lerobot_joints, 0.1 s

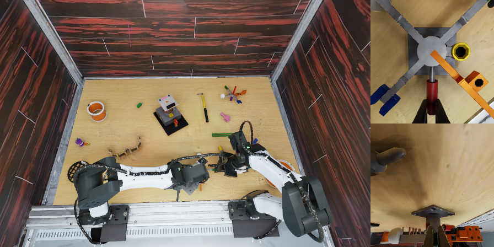R joints 17 71 31 -40 -30 110, 166 -170 47, 0 51 -86, -100 1 1, 6. L joints -75 104 63 -33 -9 -28, 122 -50 39, 22 -23 -95, -72 -69 0, 12. Camera -108 -8 936, 50 -3 -86, -3 -100 1
{"right_j1.pos": 17.0, "right_j2.pos": 70.6, "right_j3.pos": 30.8, "right_j4.pos": -39.8, "right_j5.pos": -29.7, "right_j6.pos": 110.3, "right_grip.pos": 6, "left_j1.pos": -75.0, "left_j2.pos": 103.6, "left_j3.pos": 63.2, "left_j4.pos": -33.0, "left_j5.pos": -9.0, "left_j6.pos": -27.8, "left_grip.pos": 13}

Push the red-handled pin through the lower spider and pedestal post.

{"right_j1.pos": 16.6, "right_j2.pos": 70.6, "right_j3.pos": 30.7, "right_j4.pos": -39.9, "right_j5.pos": -29.4, "right_j6.pos": 109.9, "right_grip.pos": 0, "left_j1.pos": -74.3, "left_j2.pos": 103.7, "left_j3.pos": 64.4, "left_j4.pos": -33.4, "left_j5.pos": -8.8, "left_j6.pos": -27.6, "left_grip.pos": 0}
